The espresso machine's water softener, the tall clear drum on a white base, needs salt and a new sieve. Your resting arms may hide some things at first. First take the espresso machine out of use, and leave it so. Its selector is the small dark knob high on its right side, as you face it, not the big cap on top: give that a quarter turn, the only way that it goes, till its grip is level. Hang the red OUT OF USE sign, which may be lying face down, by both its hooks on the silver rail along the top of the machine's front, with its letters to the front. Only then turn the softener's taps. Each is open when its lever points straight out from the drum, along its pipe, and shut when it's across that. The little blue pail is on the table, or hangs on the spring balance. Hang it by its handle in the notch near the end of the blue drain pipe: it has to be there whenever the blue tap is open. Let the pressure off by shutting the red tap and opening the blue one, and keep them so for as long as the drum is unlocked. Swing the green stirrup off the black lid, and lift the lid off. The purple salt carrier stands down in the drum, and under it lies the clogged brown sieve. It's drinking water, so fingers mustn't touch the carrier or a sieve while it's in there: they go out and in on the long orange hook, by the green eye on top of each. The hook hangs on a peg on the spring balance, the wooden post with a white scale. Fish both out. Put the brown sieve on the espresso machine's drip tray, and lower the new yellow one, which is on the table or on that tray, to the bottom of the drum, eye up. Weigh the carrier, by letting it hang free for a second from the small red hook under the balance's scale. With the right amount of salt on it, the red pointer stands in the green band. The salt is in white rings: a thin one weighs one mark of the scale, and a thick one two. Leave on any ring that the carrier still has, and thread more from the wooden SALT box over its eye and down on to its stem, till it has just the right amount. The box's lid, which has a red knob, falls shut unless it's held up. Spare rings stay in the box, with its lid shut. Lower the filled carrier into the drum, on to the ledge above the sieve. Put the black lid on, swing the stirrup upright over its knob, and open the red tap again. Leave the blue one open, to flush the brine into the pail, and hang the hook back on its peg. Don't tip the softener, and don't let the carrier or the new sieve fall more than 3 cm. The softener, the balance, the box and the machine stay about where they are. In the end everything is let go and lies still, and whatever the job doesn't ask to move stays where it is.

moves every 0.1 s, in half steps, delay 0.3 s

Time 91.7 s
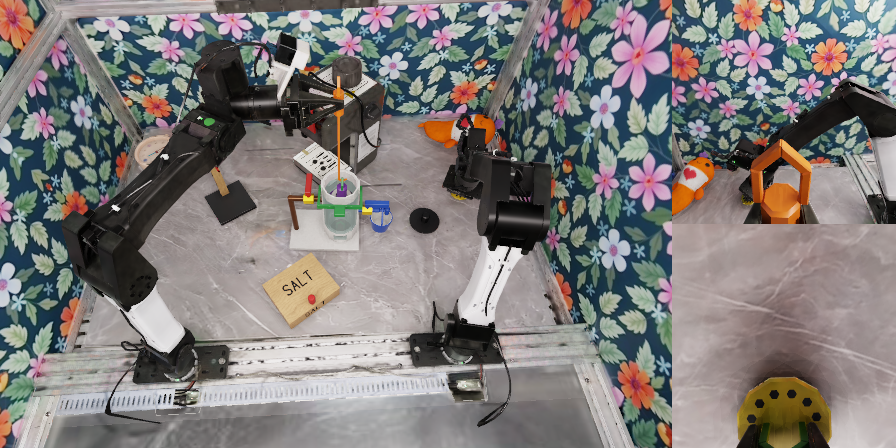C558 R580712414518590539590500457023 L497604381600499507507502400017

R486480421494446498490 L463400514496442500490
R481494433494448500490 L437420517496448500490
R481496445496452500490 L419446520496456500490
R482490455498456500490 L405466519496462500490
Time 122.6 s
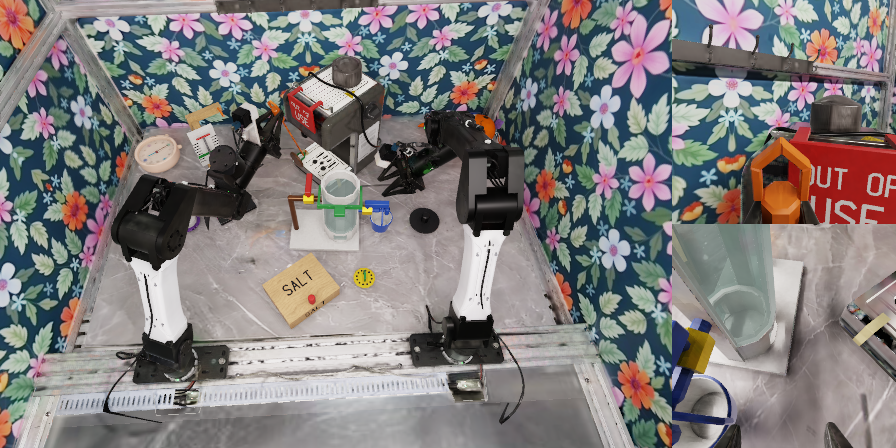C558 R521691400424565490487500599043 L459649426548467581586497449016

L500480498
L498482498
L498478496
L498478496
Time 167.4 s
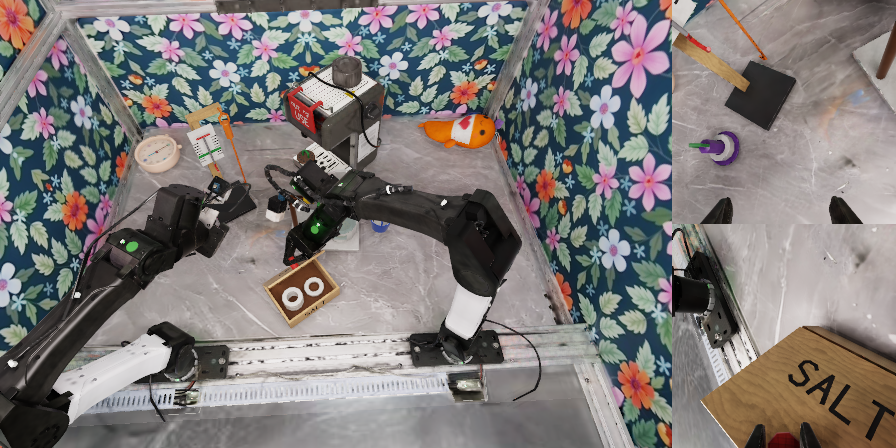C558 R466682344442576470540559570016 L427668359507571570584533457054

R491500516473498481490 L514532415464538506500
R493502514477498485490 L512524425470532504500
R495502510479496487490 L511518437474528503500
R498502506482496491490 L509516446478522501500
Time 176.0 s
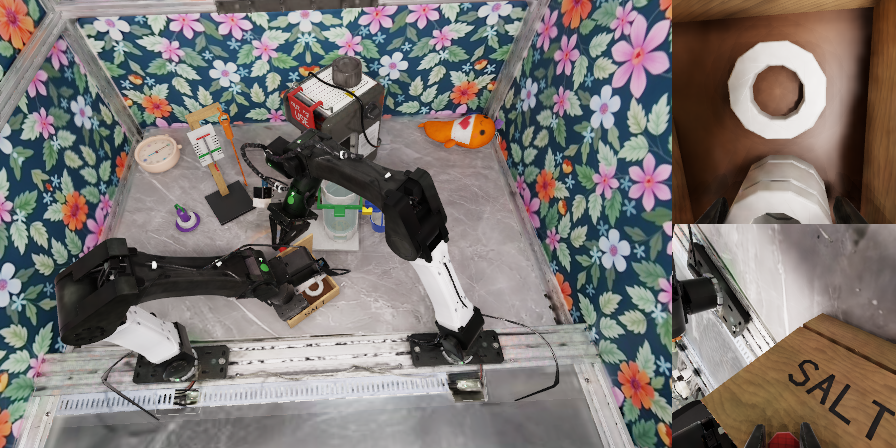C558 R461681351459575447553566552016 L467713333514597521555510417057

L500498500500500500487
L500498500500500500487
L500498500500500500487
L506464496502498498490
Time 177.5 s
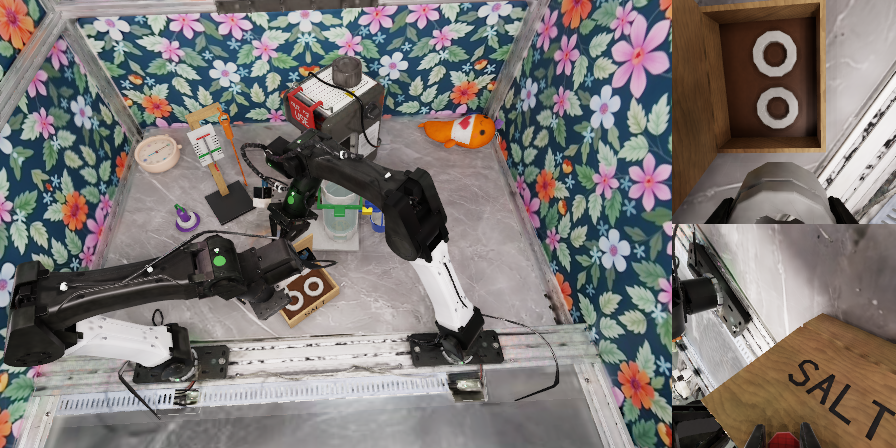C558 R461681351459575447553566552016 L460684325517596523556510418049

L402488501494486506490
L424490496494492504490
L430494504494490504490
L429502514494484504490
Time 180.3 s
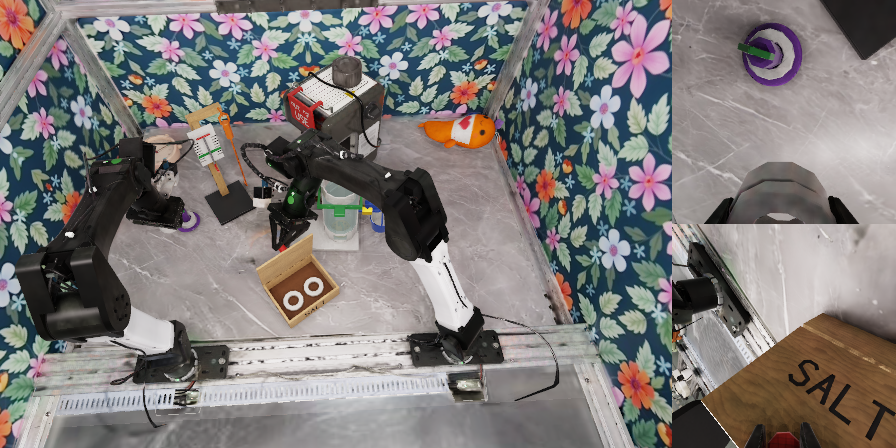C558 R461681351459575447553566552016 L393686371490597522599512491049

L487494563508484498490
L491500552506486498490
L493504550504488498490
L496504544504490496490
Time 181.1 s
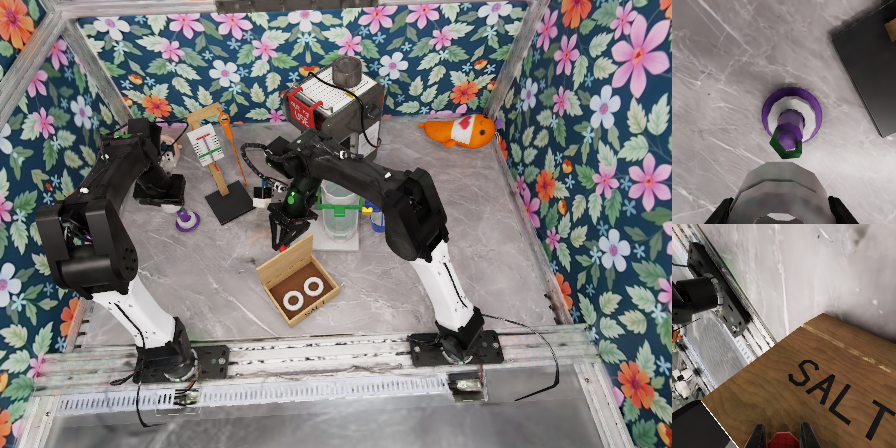C558 R461681351459574447553566552016 L390690387489597519599511504049

L501502520508498498490
L501508516506498498490
L501512512
L502512508
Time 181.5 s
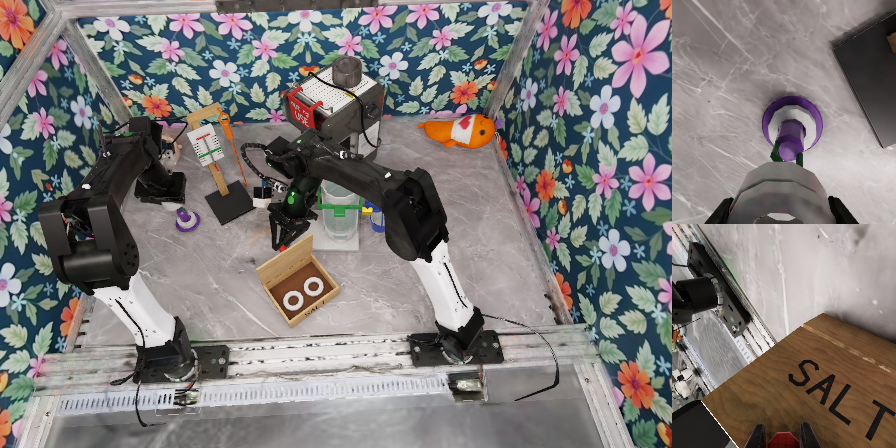C558 R461681351459574447553566552016 L389690389488597520599511505049

L504508508
L504504508
L504504508
L504504508
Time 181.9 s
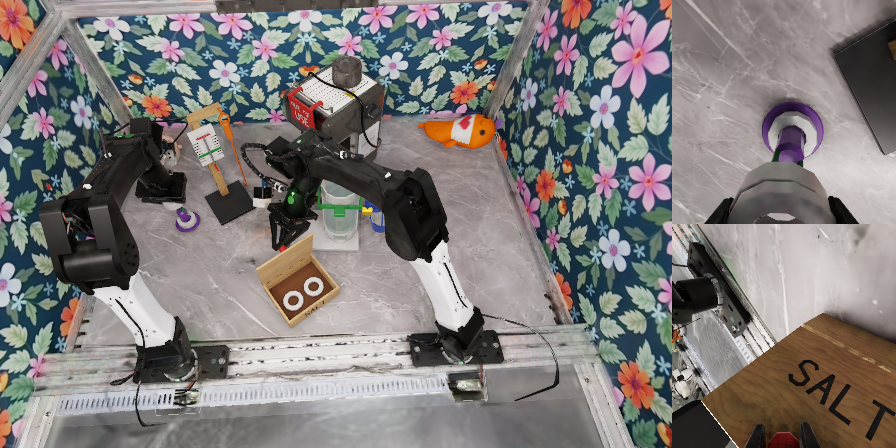C558 R461681351459574447553566552016 L389691390488597521599511505049

L504504506
L502502506
L504500504
L502500504
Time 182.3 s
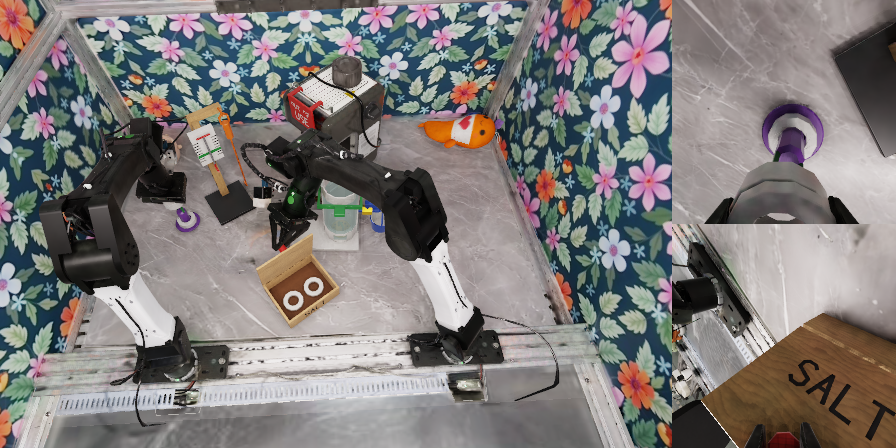C558 R461681351459574447553566552016 L389692391488597522599511506049

hold
hold
hold
hold
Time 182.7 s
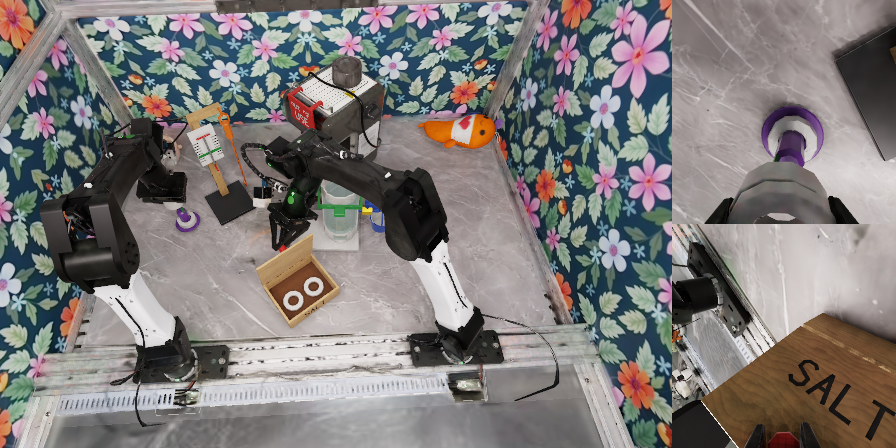C558 R461681351459574447553566552016 L389692391488597522599510507049

hold
L504498502
L508498504
L508506506
L506516508
L506526506
L504532504
L504538498
L504540500
L500542500
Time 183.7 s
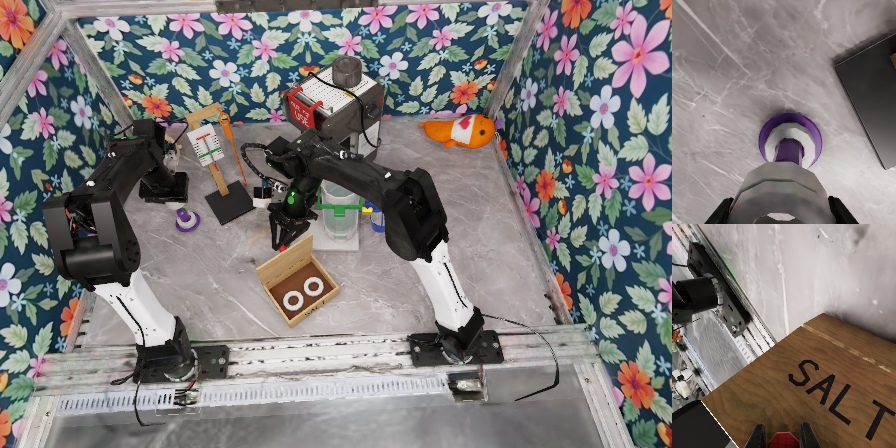C558 R461681351459574447553566552016 L389693392488597522599510507049

L496540500
L496530500
L496526500
L498524500
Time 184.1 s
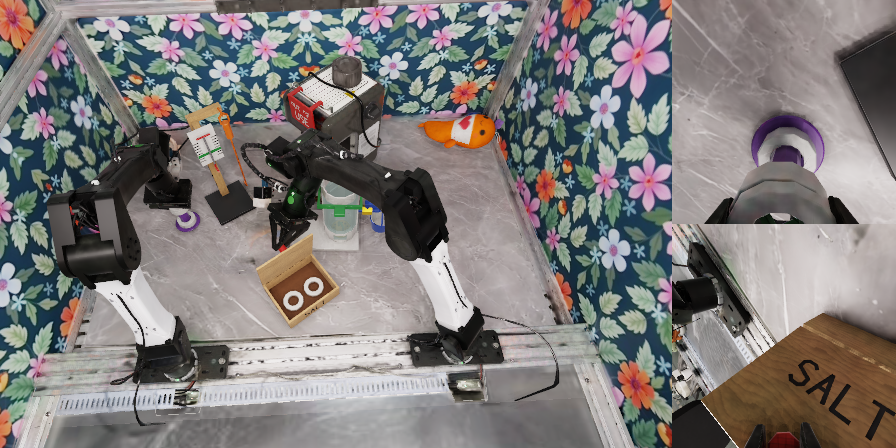C558 R461681351459574447553566552016 L390700392489597521599510507049

L500526500
L500524500
L500522500
L500522500
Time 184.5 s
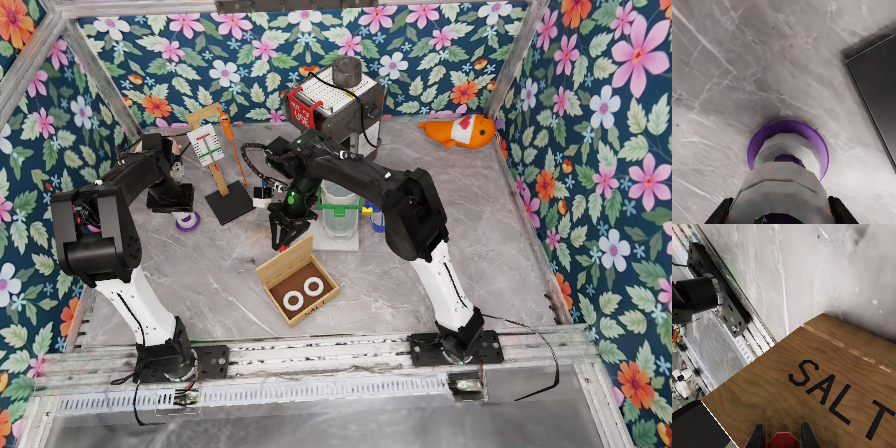C558 R461681351459574447553566552016 L389704392489597522599510507049

L500522498
L500520498
L500514498
L500510496
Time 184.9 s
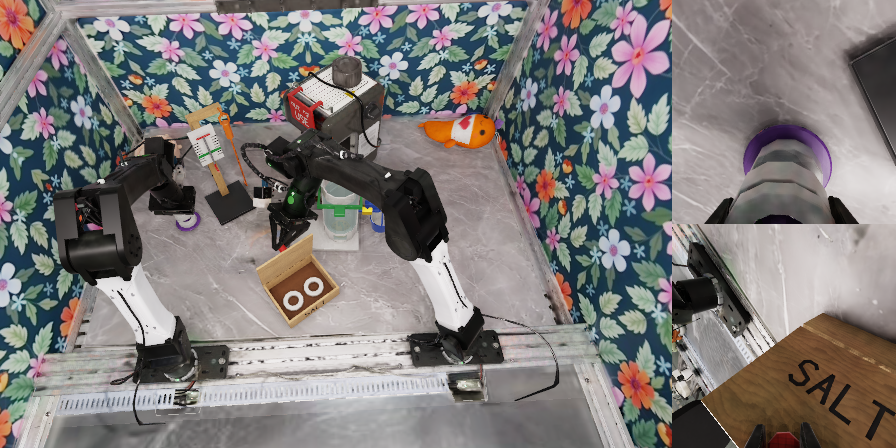C558 R461681351459574447553566552016 L389707392489597522599510507049

L500506496
L500506496
L500506496
L498506496
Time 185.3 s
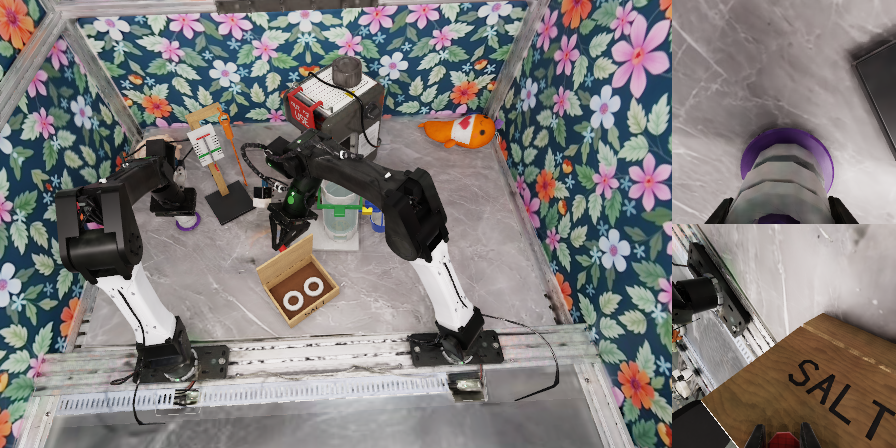C558 R461681351459574447553566552016 L389708392489597522599510507049

L500504496
L500502496
hold
hold
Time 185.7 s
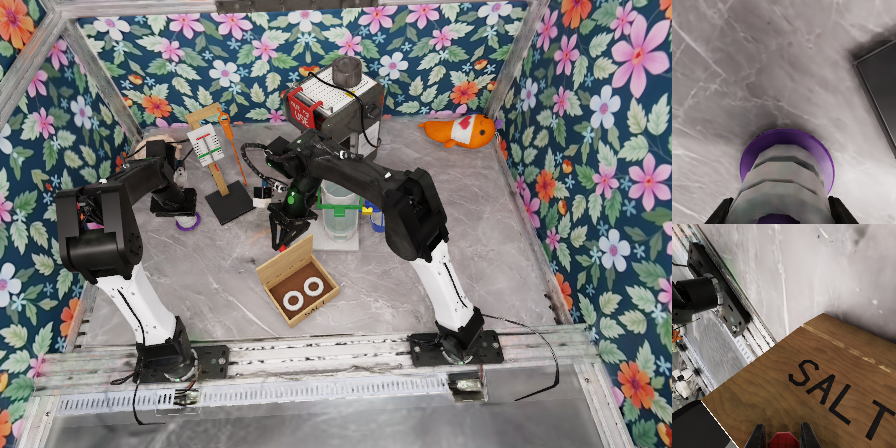C558 R461681351459574447553566552016 L389709392489597522599510507049

hold
R507502490512500505490 L500500498500500500514
R511506479523500511490 L500500498500500500510
R517508473531500516490 L500500498500500500506
R517508473533502518490
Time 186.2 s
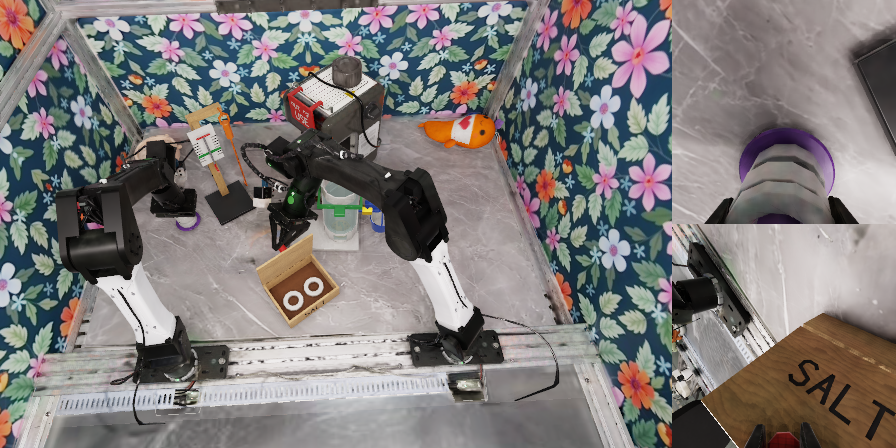C558 R461681351459574448553566552016 L389709392489597522599510507050

R517510473533502518490 L500486504
R517512473533502518490 L500474508504500500500
R515512475531502518490 L500446506
R515514475531504518490 L500420506
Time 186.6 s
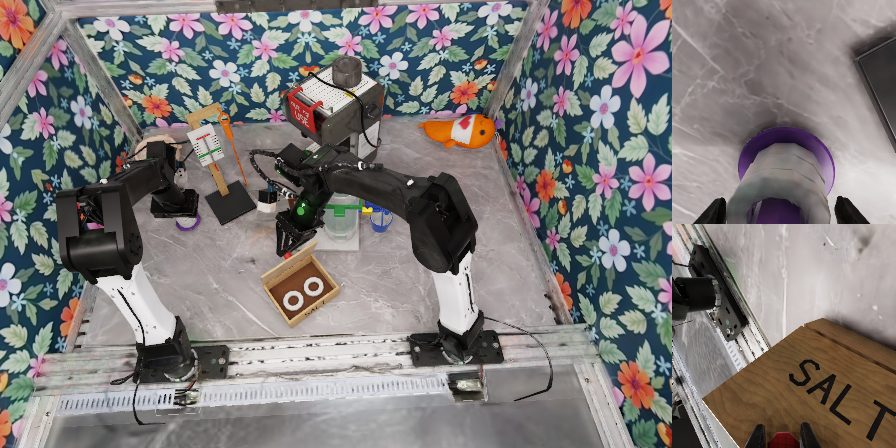C558 R463681347450576458545564562016 L389709392489597522599510507058

R515514477529504516490 L500392504508504498500
R513514479529504516490 L502380500512506497500
R511512485521504511490 L504400492510508495500
R511514485523502513490 L499430484518512493500
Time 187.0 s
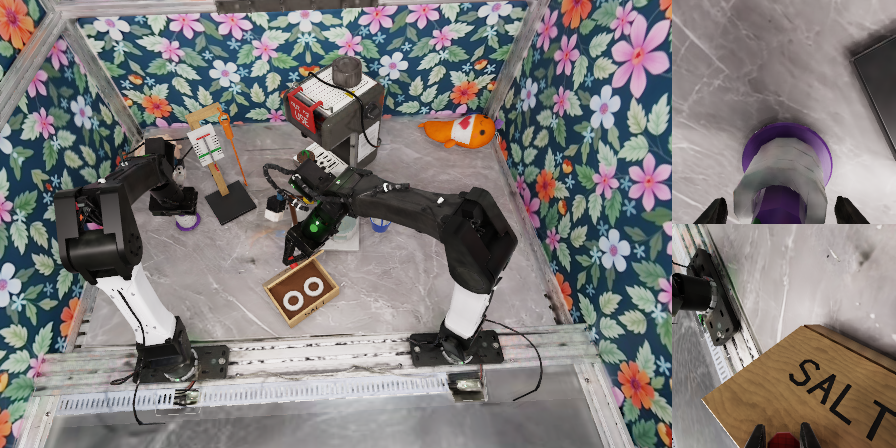C558 R467683343441575471538558572016 L389705392489597522599510507058

R513516483527502515490 L495458478527518489500
R515518479531502520490 L493468476537522488500
R515520479531502522490 L493466488545526488500
R515520481533502522490 L496460504553528489500
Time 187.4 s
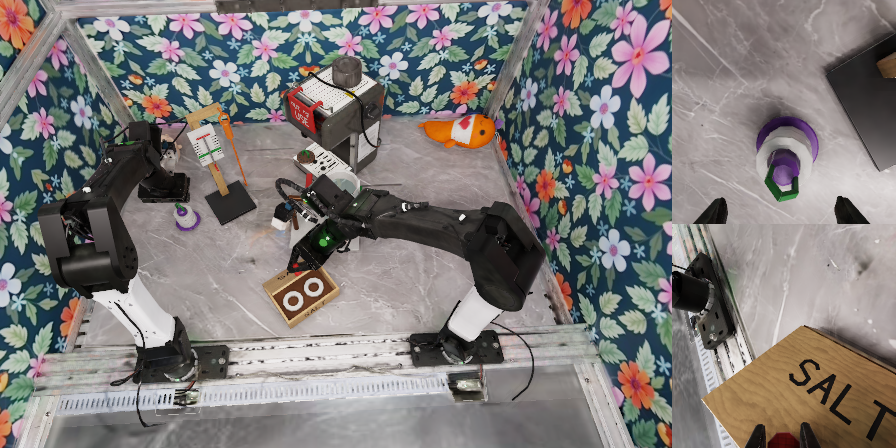C558 R469684340434572480533552578016 L389692392492595530600507504058

R515522483535500522490 L497458512557530489500
R513522483533500522490 L497462512559532491500
R513522485533502522490 L497462512559532491500
R513522485533502522490 L497462512561534491500
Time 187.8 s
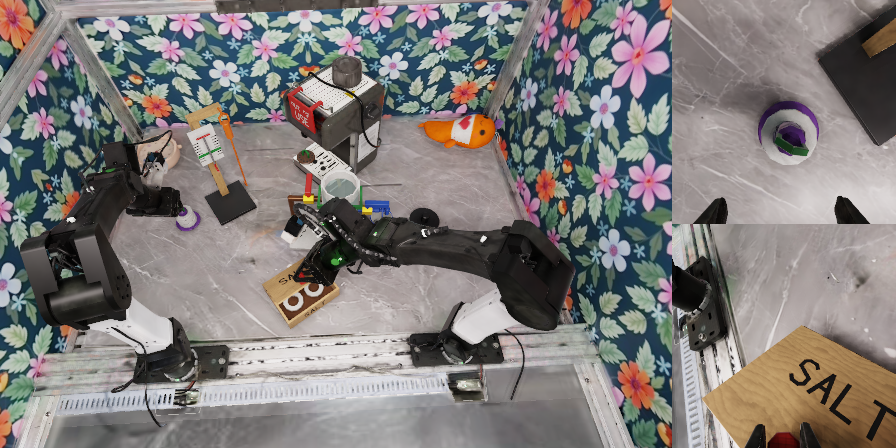C558 R471687336425566492527542586016 L387691385501589545600500497058

R513524485533502522490 L499462512561534491500
R513530487533502522490 L499470510561536491500
R513536489531502520490 L502478508559536491500
R508530492529502522490 L502480506561536491494
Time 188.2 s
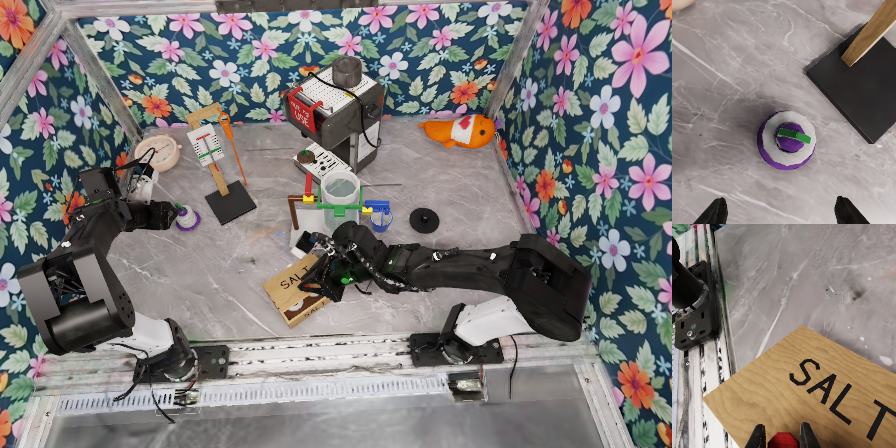C558 R474691333417556502523530592016 L385692382513577563599495487058

R504522496529500524490 L502482504562536493494
R504522496529502524490 L502486502562536493495
R504522498529504526490 L502486498562536493500
R502516500527504525490 L500484498564536495500
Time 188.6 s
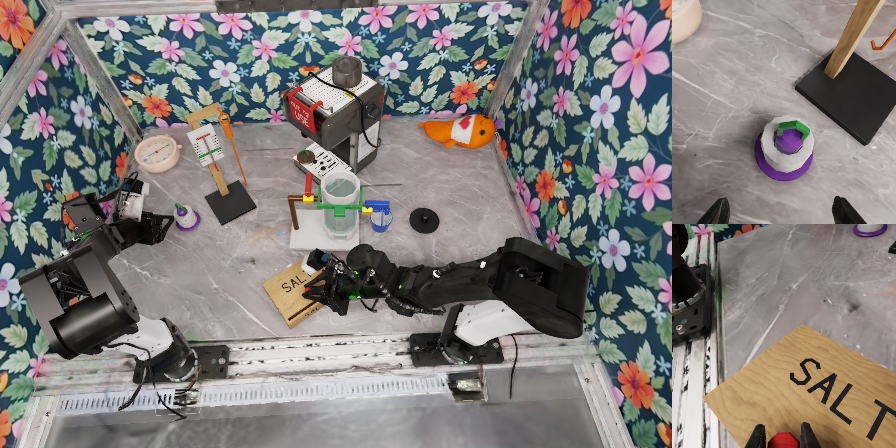C558 R475696331411545510520517596016 L383694380525559576596491475054

R502510502525504523490 L500482498564534495500
R500500504515506517490 L506484506558530499494
R500494506505506510490 L509482515550526501494
R502496506504506504490 L509478518542520504500
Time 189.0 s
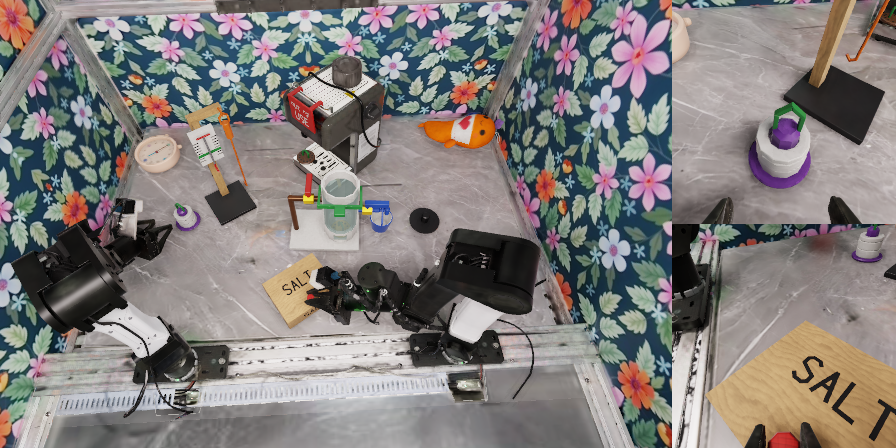C558 R476701330407533514517504598016 L382699378538538584592490463052

R502500504 L505476516536516506500
R502500504 L505474510528512505500
R502500504 L509478511520510505500
R502500504 L511482513514508503500
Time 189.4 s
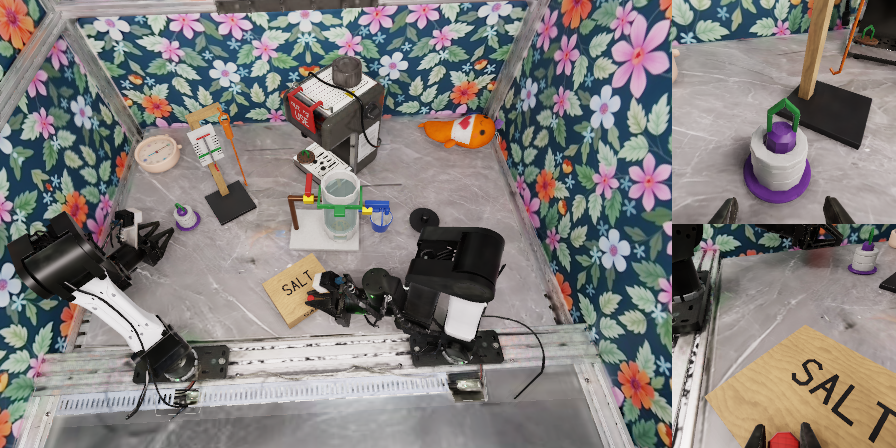C558 R476702329405529516517502599016 L382702379546523586589493455046

R502500504 L513492513508506500500
L515498515506506500500
L509498513504504500500
L504496508
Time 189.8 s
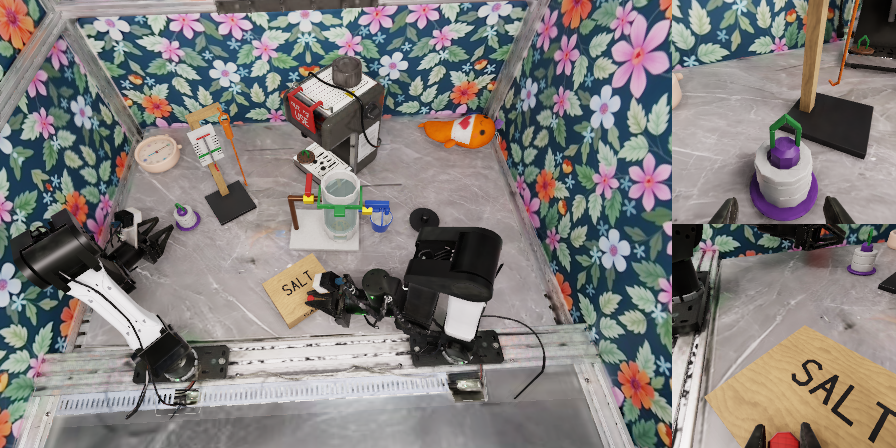C558 R476702329405528516518502598016 L383701381548515587588500452046

L498496506
L498496506
L498496506
L498498506
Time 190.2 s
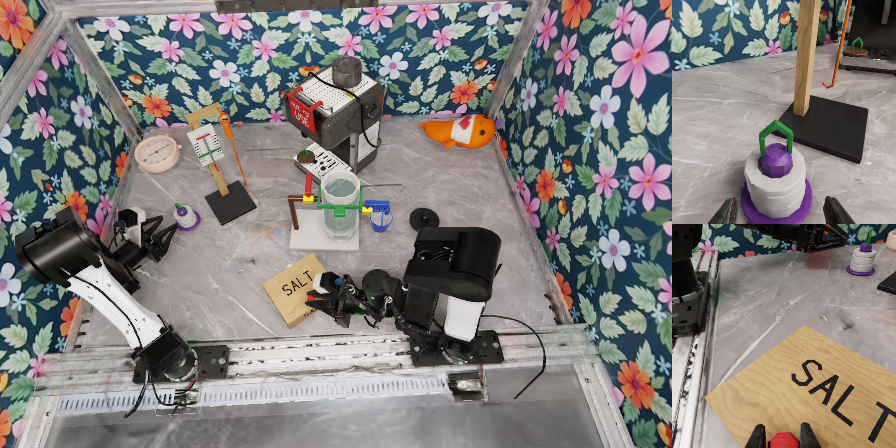C558 R476702329405528517518502598016 L384701382549514586587500450046

L498498506
L498498504
L498498504
hold
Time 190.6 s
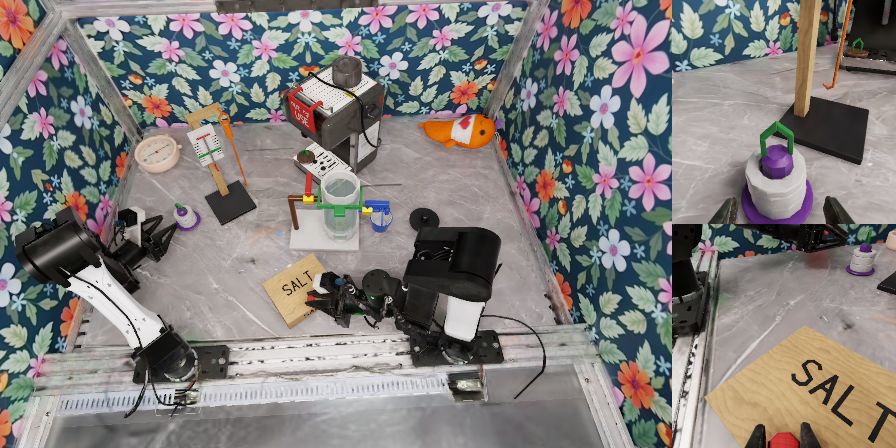C558 R476702329405528517518502598016 L384701382549514586587500450046

hold
hold
hold
R502500502500500498525 L505498524502502502500
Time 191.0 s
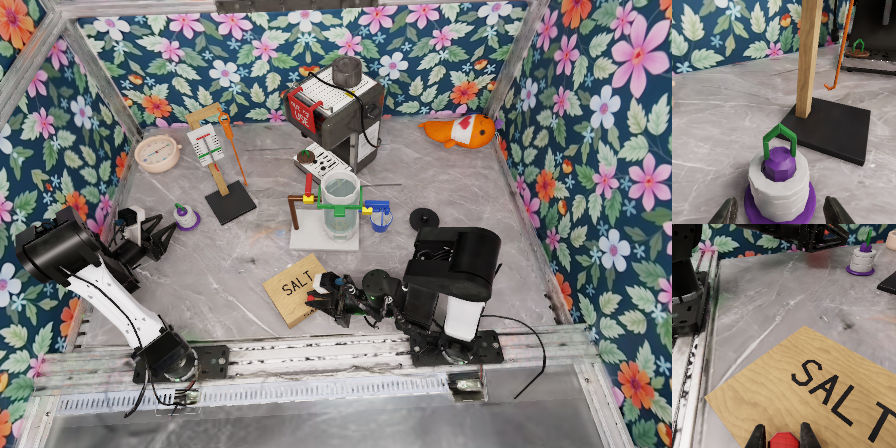C558 R476702329405528517518502598016 L384701383549513586587501450046

R502500502500500498525 L509494551504506502500
R498494502500500502517 L523502555502506500500
R492484502504498506500 L530510548498504498500
R490482501504498506500 L526512531
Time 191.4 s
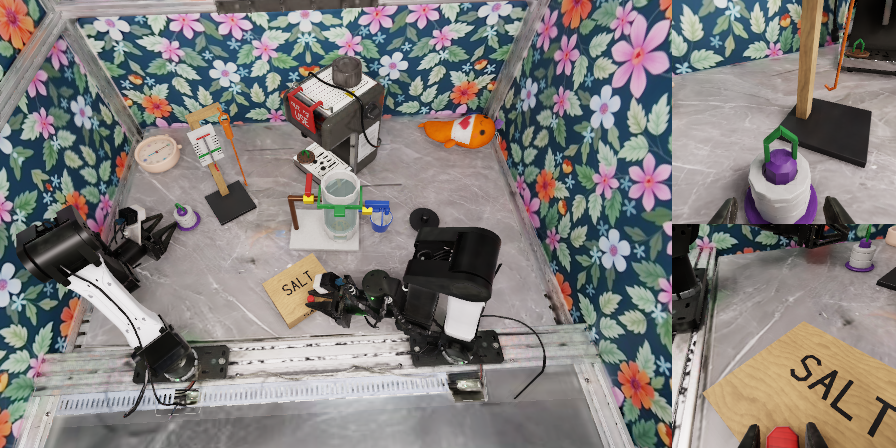C558 R477703329406530517519502598030 L385701384550513585586501449046

R492484504504498506500 L519508529
R492482502502498506500 L505500520
R494482502502496506500 L497500512
R504462500502496506500 L494500504
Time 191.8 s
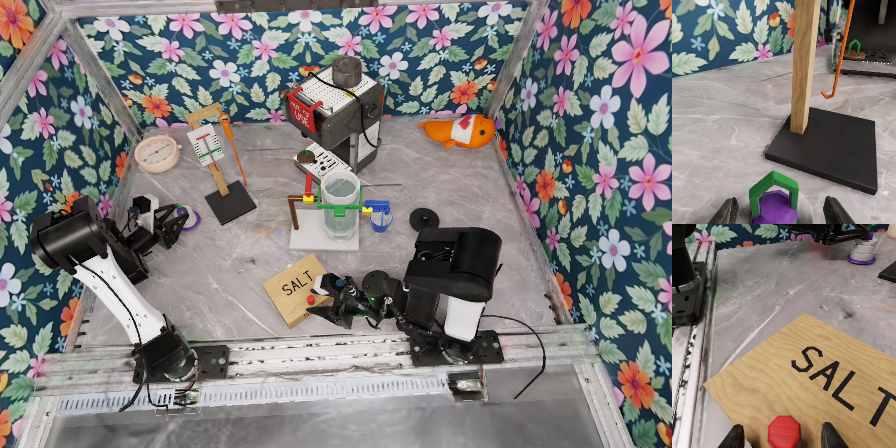C558 R478704329407531517519502598039 L390702392554513583584500445046

R514442499504496506500 L494500502
R520418501504494508500 L496500500
R530422502502492504500 L496498500
R534444504498492496500
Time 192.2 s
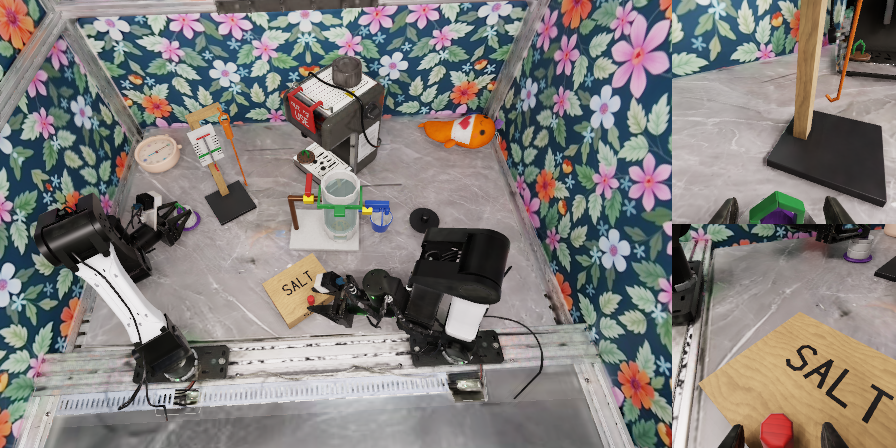C558 R478702330407531519520502598039 L391702394553513583584500446046

R524470497497490490500
R532482506497488488500
R547486514499488486500
R561476523501488490500
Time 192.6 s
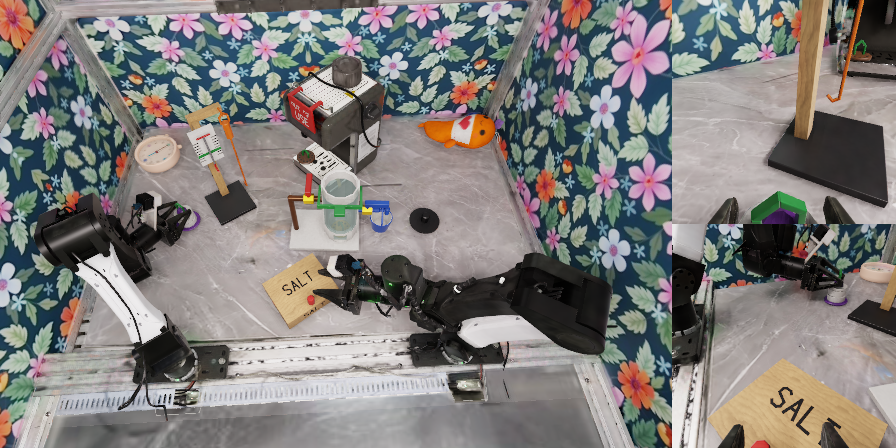C558 R483685333405521522522500597039 L391702394553513584584500446046

R538474504502482494500
R536484502500478494500 L500500500500500500464
R542492506500476494500 L500500500500500500464
R557486525504480498500 L500500500500500500481
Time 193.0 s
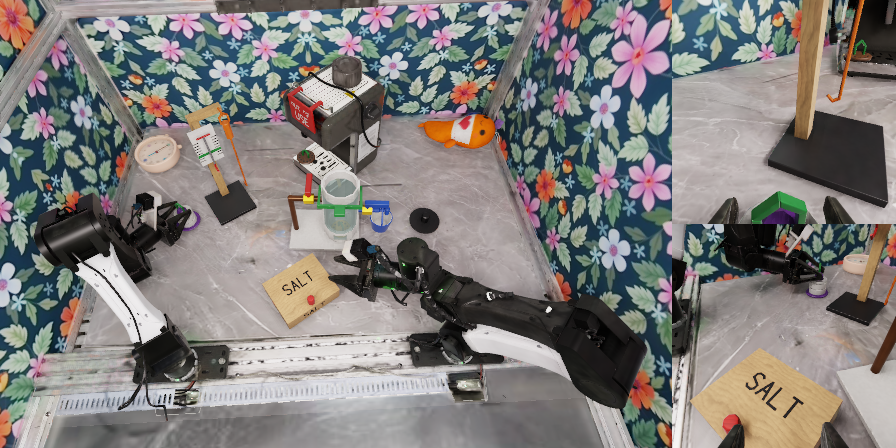C558 R492681340407526526526500596039 L391702394553513584584500446046

R536478508506478502500 L500500500500500500487
R530474502508474504500 L500500500500500500487
R536474508508472504500 L500500500500500500487
R553476529506478502500
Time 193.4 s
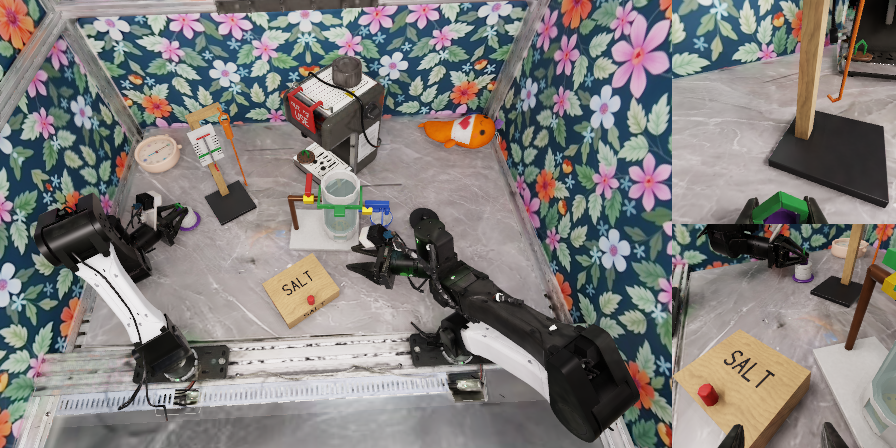C558 R502683347409531526528503596039 L391702394553513584585501447024

R535478514508478504500
R532476506510474507500
R538476508510476507500
R555468529512480507500
